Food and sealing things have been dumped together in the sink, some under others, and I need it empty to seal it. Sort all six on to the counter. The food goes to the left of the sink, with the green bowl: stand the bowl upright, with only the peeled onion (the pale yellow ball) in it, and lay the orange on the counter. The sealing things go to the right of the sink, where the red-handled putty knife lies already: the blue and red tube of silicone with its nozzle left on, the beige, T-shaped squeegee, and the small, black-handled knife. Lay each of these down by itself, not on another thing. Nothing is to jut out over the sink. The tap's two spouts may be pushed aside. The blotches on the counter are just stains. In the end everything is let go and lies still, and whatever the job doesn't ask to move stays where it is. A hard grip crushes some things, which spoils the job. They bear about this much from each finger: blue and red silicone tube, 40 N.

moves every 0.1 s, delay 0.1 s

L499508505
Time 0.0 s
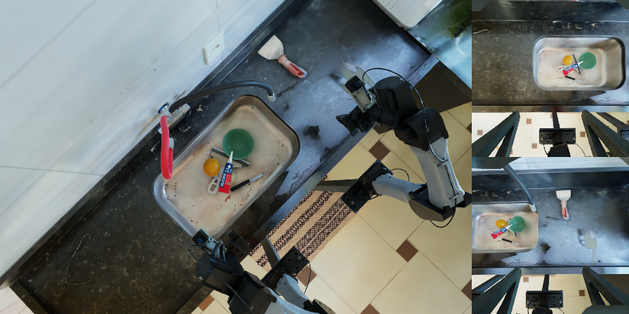C585 R581735311463586536571500571092 L486739212469589533570498572092

L498517511
L497528517500499499500
L499533520500499497500
L501529517500498497500
L500530517500498497500
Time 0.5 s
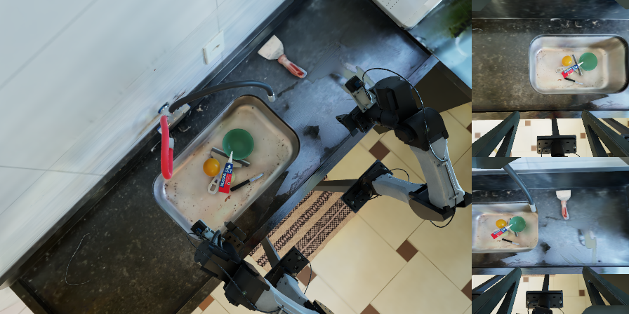C585 R581735311463586536571500571092 L485749219471590533570497571092

L498533520500497497500
L498537522499497496500
L499540522499497495500
L499540522499497495500
L499539522499497495500
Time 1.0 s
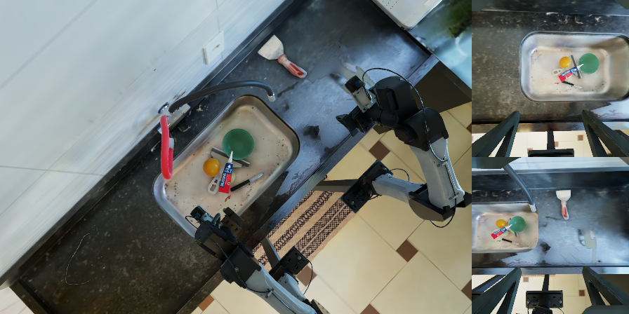C585 R581735311463586536571500571092 L483763228473590533569494572092

L499540522499497495500
L499540522499497495500
L499540522498498494500
L499540522498498494500
L499540523499498495500
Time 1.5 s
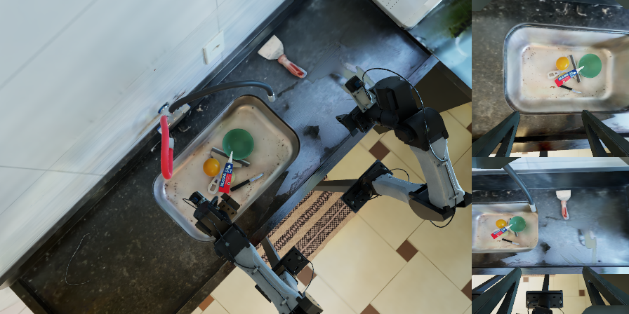C585 R581735311463586536571500571092 L481778238477592532567491573092

L500540522499498495500
L501540522499497495500
L501540522499497494500
L501540522499498494500
L501540522499498494500
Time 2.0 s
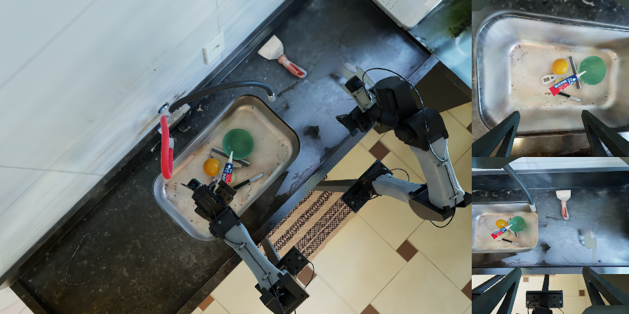C585 R581735311463586536571500571092 L479794248482593531565488575092

L500539523499498495500
L500537525500498496500
L498535527501499496500
L496530528502499497500
L495524527502499498500
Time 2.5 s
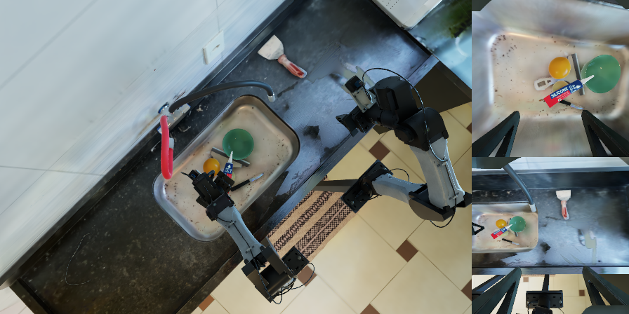C585 R581735311463586536571500571092 L478812255486595527563487577092

L497518523503499498500
L498515521503499499500
L498512518503500499500
L499511516
L499509515
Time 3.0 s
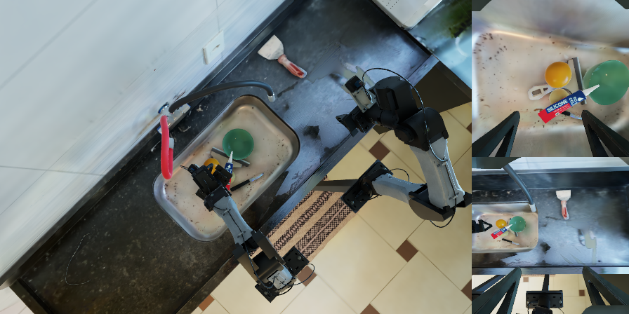C585 R581735311463586536571500571092 L477820260487596527562487577092

L500507515
L500506514
L500506514
L499506513
L500505513
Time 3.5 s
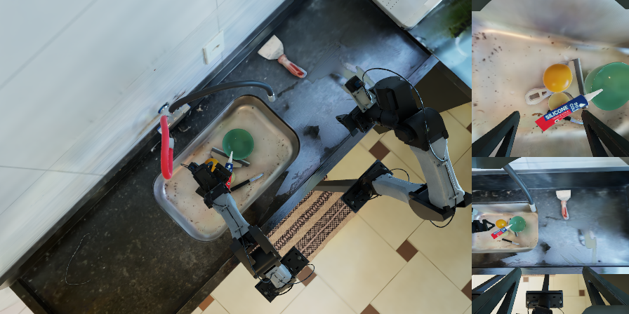C585 R581735311463586536571500571092 L477823262488596527562486577092

L500503511
L500500511
L500499510
L500499510
L500499510
L500499510
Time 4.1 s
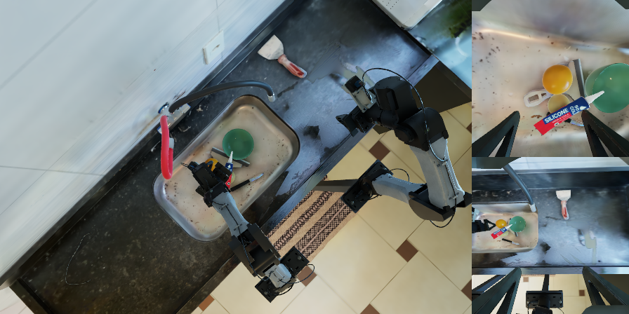C585 R581735311463586536571500571092 L476824263487595527562486577092

L501499507
L501500504
L501500502
hold
hold
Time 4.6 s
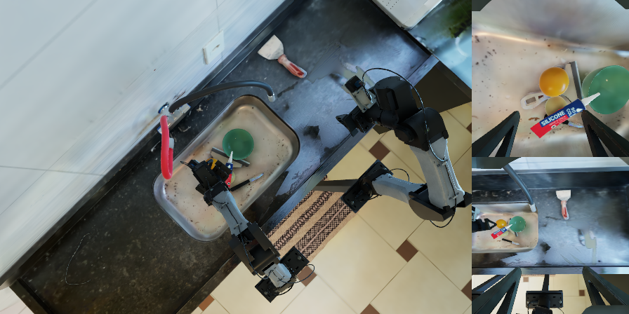C585 R581735311463586536571500571092 L477824265488595529562484577092

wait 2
L499514506
L498527513
L500527509
L501531506498499498500
L496531510
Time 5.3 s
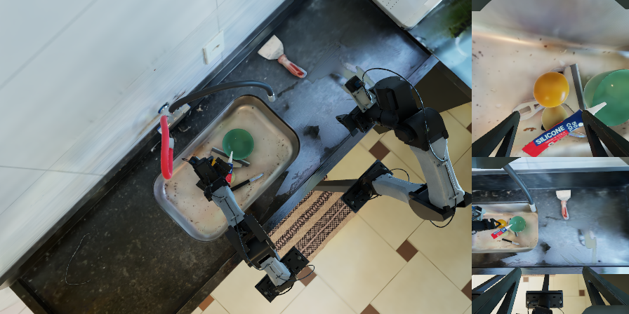C585 R581735311463586536571500571092 L476833268489595529562484576092

L494534513
L498532508
L499526505
L498515504
L498507502
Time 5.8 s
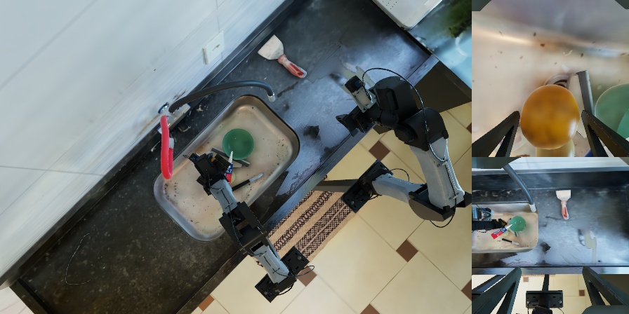C585 R581735311463586536571500571092 L475845273489595529562483577092

L499503500
hold
L499502499
L499502498
L500502498
L500502498
L499502498499500500460
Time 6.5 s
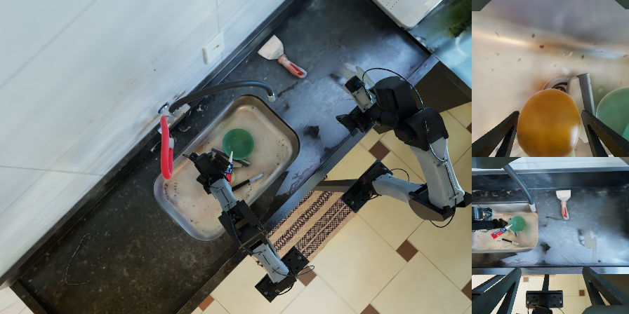C585 R581735311463586536571500571092 L475845274489595530562483577092

L500502499499500500460
L501495499500500500460
L501489498500500500460
L501476496500500500460
L502462495500500500460
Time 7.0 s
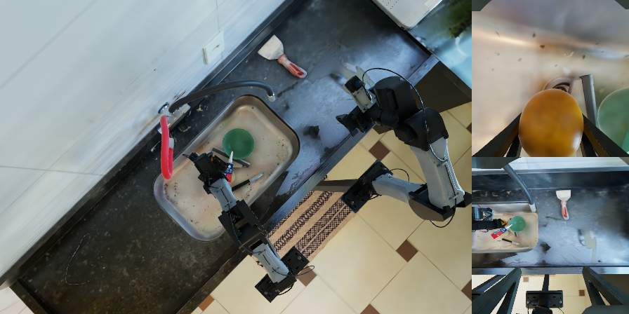C585 R581735311463586536571500571092 L475846273489595529562484577070

L501446495
L498432499503500503490
L495427502505500504490
L494430503506500504490
L494444502506500504490
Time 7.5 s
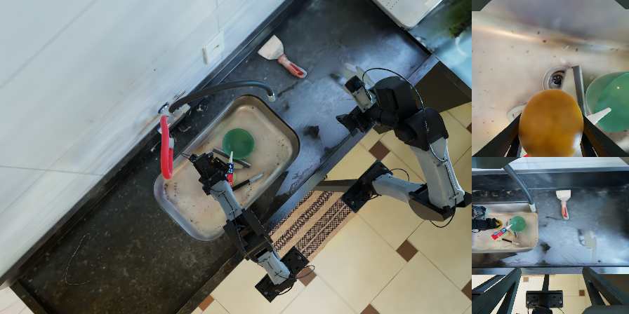C585 R581735311463586536571500571092 L477830269492597524561486578070

L494455503505500504490
L494464504505500504490
L493469504505500504490
L492471505505500504490
L492471505505500504490
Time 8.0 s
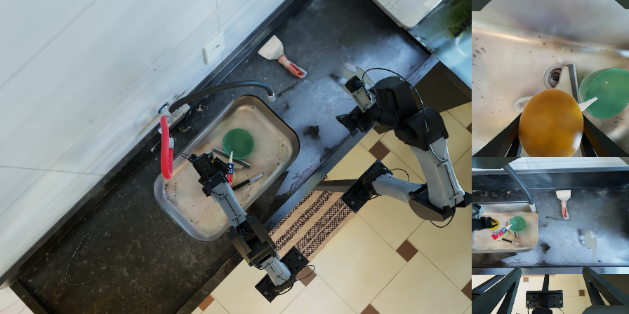C585 R581735311463586536571500571092 L478826269492597524561486578069

L492471505505500504490
L492470506506500504490
L493473506505500504490
L495481505504500503490
L498492502
hold
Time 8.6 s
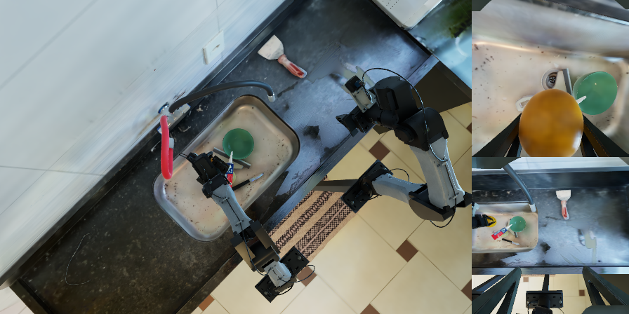C585 R581735311463586536571500571092 L476819271488595529562484577069

hold
hold
R493507497499501500462 L497496491
R486513493499501500462 L495491483
R477520489497504501483 L492487470
